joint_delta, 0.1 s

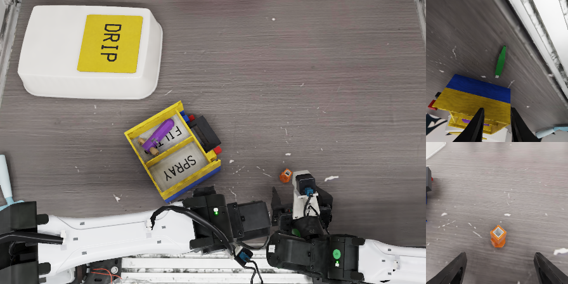R joints 81 58 11 -18 56 60, 158 -169 54, 86 10 -50, 13 -99 2, 78. L joints -79 98 74 -71 -18 50, 104 37 101, 29 15 -94, -75 65 -13, 34. Camera -8 -7 851, 33 1 -94, 0 -100 -2

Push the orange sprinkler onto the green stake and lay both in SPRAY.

R500500500500500500501 L500570504556554618499
